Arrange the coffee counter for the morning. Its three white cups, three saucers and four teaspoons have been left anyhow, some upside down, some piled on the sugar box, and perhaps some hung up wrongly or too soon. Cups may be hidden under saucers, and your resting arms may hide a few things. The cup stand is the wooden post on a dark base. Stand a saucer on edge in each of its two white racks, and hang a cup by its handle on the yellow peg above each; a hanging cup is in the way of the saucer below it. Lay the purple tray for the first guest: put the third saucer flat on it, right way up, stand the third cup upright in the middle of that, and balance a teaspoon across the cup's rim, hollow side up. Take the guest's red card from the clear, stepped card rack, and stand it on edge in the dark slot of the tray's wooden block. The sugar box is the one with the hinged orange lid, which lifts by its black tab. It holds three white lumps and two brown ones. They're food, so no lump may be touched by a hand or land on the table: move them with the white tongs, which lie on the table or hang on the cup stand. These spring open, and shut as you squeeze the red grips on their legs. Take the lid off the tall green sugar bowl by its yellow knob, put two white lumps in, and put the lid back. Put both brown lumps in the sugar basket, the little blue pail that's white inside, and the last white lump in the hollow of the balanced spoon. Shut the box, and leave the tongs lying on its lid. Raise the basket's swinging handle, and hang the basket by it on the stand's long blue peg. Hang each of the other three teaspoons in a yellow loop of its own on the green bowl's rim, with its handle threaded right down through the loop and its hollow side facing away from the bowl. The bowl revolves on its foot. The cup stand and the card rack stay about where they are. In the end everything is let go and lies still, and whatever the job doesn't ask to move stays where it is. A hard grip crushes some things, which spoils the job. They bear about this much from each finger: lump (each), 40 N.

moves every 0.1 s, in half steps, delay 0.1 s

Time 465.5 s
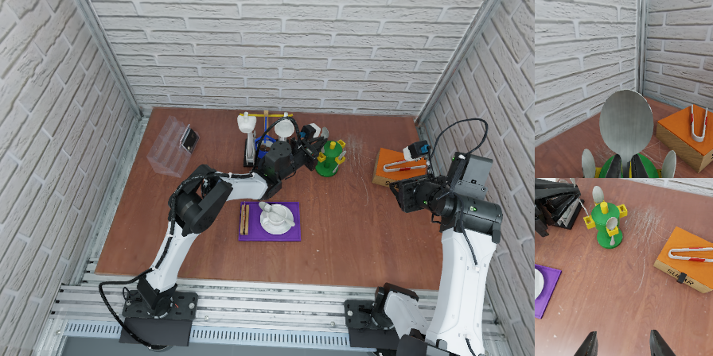C557 R582660352483571569597499524040 L546685406579499561561501421009

L496516495
L496514495
L496514495
L496516495
L496516495
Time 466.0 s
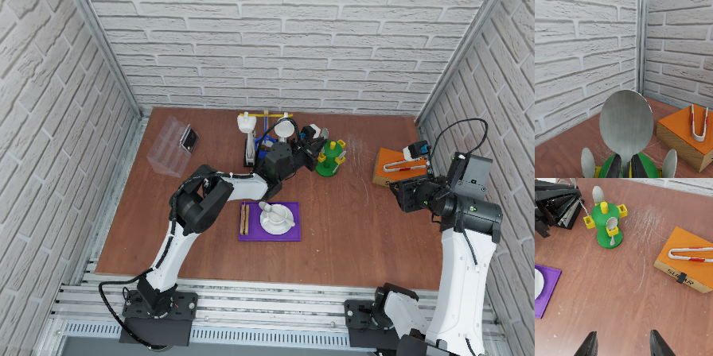C557 R582660352483571569597499524040 L546685406579499561561501421009

L497512497
L499504498
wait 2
L499506498
L499514498498502501492
L499518498
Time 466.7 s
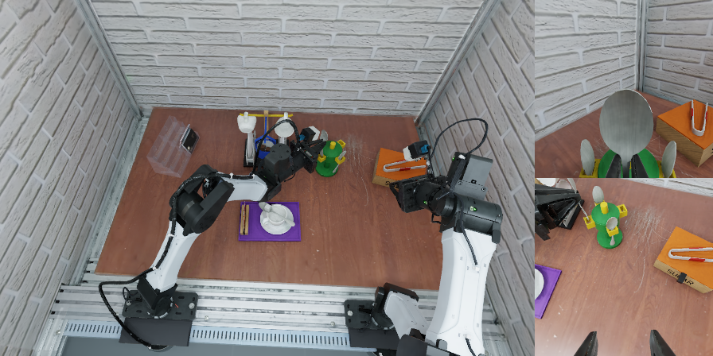C557 R582660352483571569597499524040 L545687406579501561561501421009

L501522497
L502530499
L503536501
L503538501
L503538501
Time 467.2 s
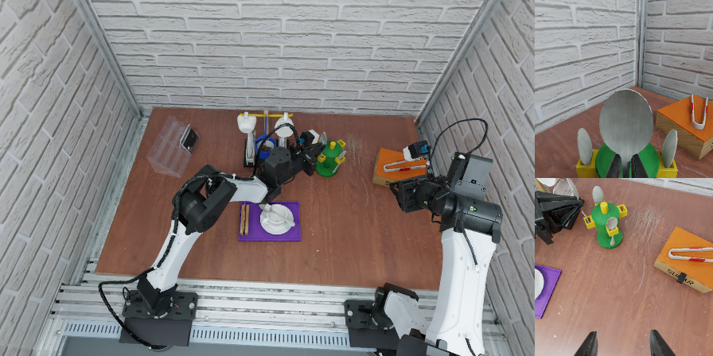C557 R582660352483571569597499524040 L545692405579501561561501421009

L502524499
L503518501
L503516501
L503516501
L503518501
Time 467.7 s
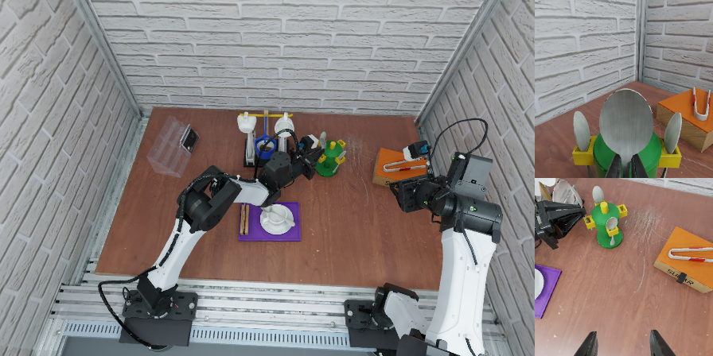C557 R582660352483571569597499524040 L545697406579502561561501421009

L503516501
L505516503
L505518503
L505518503
L505514503
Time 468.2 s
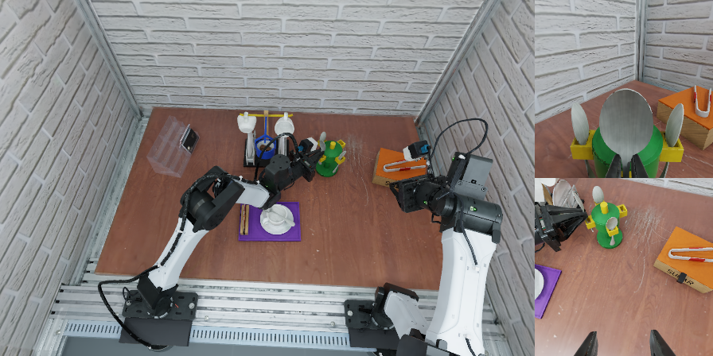C557 R582660352483571569597499524040 L545700406579500561561501421009

L505510503
L505508503
L505508503
L505508503
L503504503
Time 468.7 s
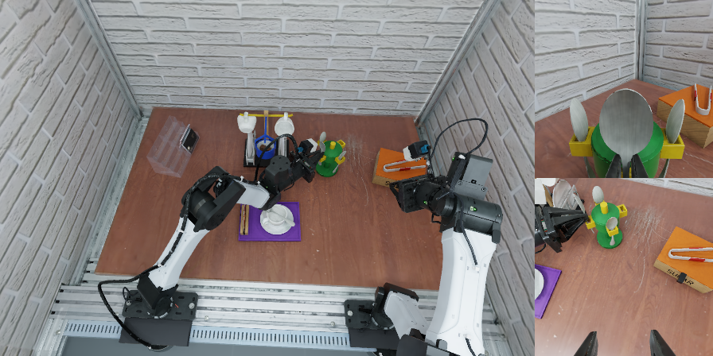C557 R582660352483571569597499524040 L545701406579501561561501421009

L503498501
L503492501
L501490502502500499527
L501490502502500499527
L500492500502500499520
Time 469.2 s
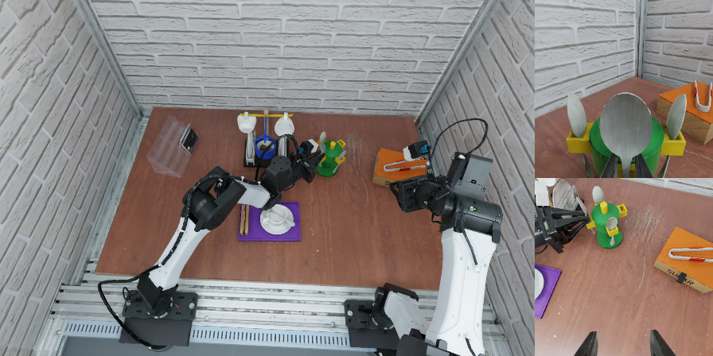C557 R582660352483571569597499524040 L546702406580502560560501420024

L500494500
L500494500
L500496500
L498496501
L500496500
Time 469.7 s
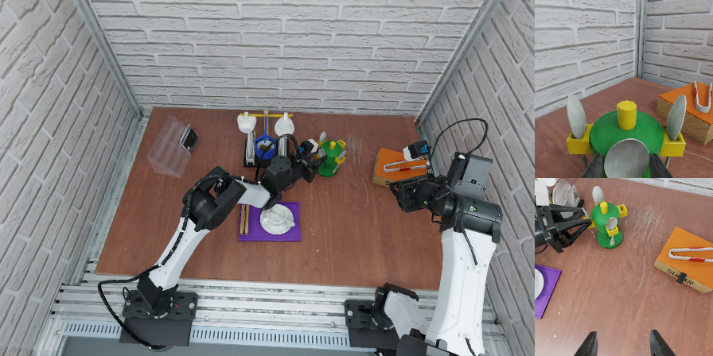C557 R582660352483571569597499524040 L546702406580502560560501420035

L500496500
L500496500
hold
L500496500
hold
L500496500
L500496500
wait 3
L500496500
L489498493
L481498485
L467496475
L456490468
L438474457501498497500
L425464449501498497500
L392464446491490505500
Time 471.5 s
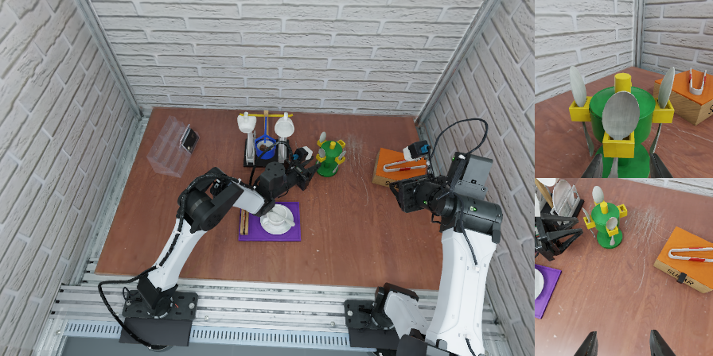C557 R582660352483571569597499524040 L540706399580506560560500420035

L368468450482482514500
L351464454473478519500
L345468455468476523500
L344486452464476526500
L344510445457474531500
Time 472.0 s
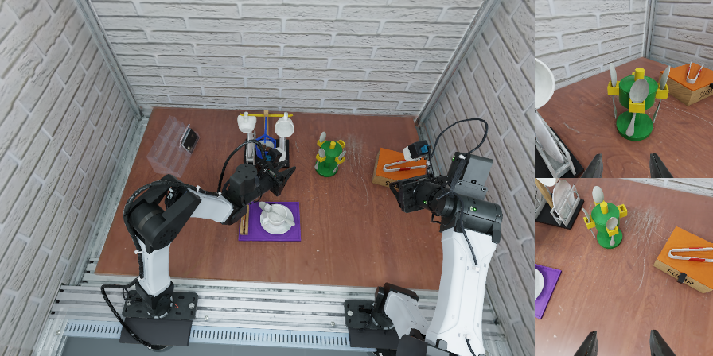C557 R582660352483571569597499524040 L516693388574516565566498425035

L343528437452476534500
L341534431450476535500
L338534428448476536500
L340536421448478536500
L343536418446480534500
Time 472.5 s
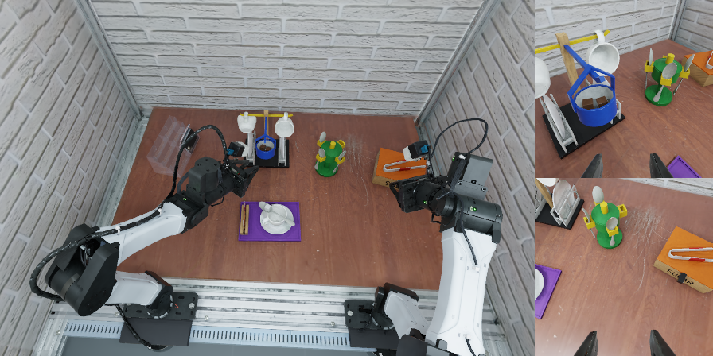C557 R582660352483571569597499524040 L487681378561534572577496436035

L349532416446484534500
L357514416449486531500
L364500416454490527500
L369496414455492525500
L375496412455492523500
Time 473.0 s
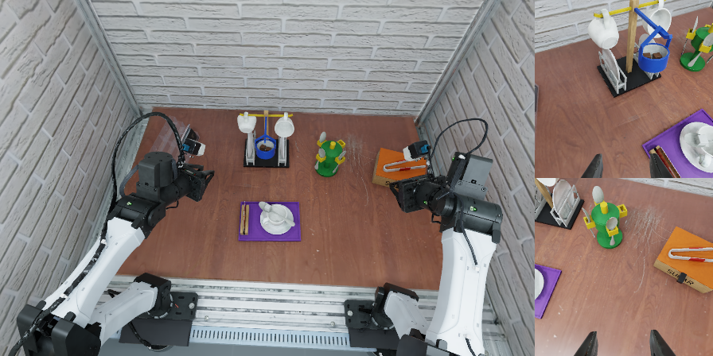C557 R582660352483571569597499524040 L460673369545552573586497449035

L386494419458492520500
L394492425461492517500
L413492444470492510500
L430492464477490505500
L467510475479498500500
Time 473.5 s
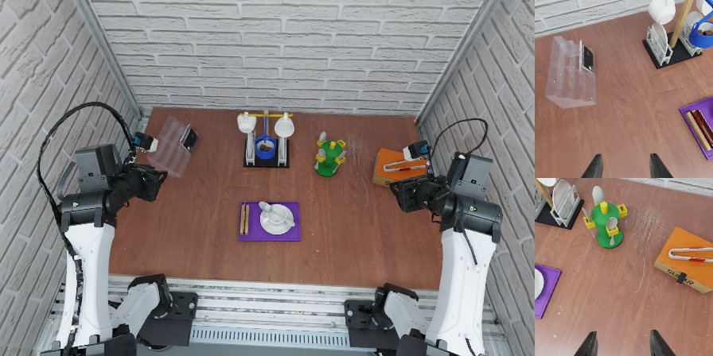C557 R582660352483571569597499524040 L430661360525565572594504465035

L492522482482502497500
L507526481486506496500
L508522485488504495500
L505522488488502495500
L503522491487500494500
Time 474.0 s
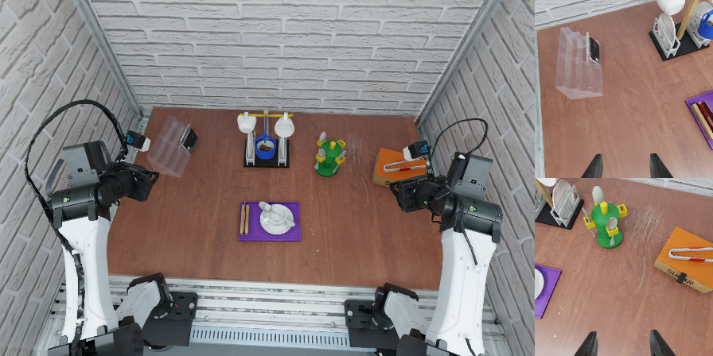C557 R582660352483571569597499524040 L427661358523568569594504465035

L503518491490500495500
L502514493492500496500
L501510496
L499506498
L500504500
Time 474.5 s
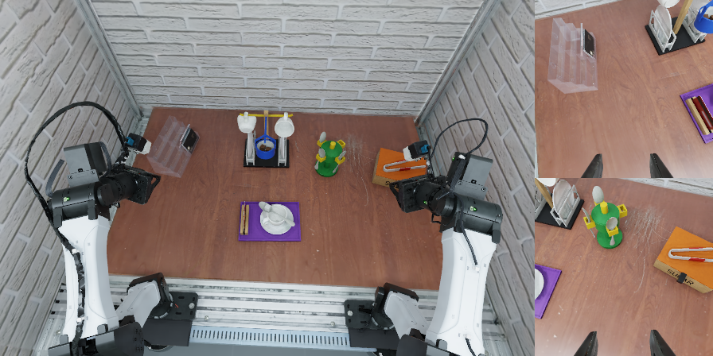C557 R582660352483571569597499524040 L428662357525570567594501465035

hold
hold
hold
hold
hold
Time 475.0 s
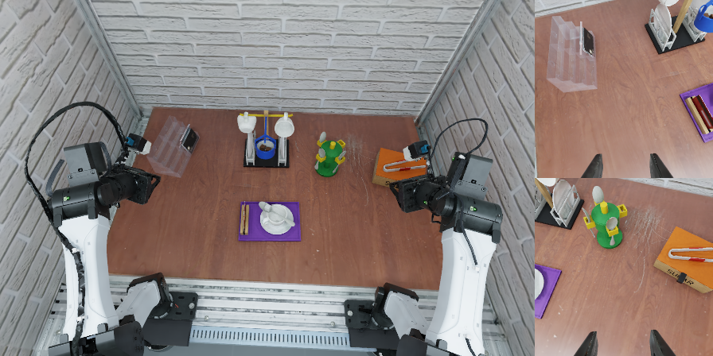C557 R582660352483571569597499524040 L428662357525571566594500465035

hold
hold
hold
hold
hold
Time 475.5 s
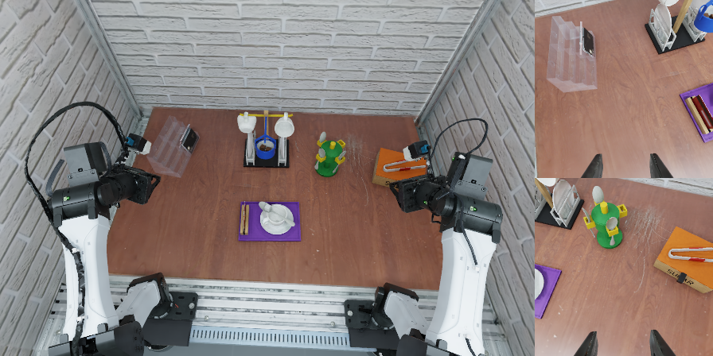C557 R582660352483571569597499524040 L428662357525571566594500465035

hold
hold
hold
hold
hold
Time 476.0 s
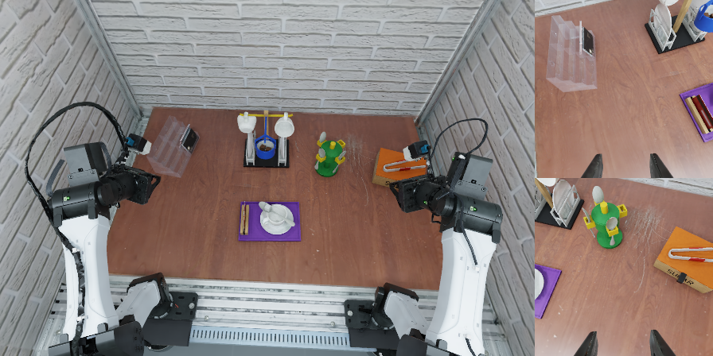C557 R582660352483571569597499524040 L428663357525571566594500465035

done
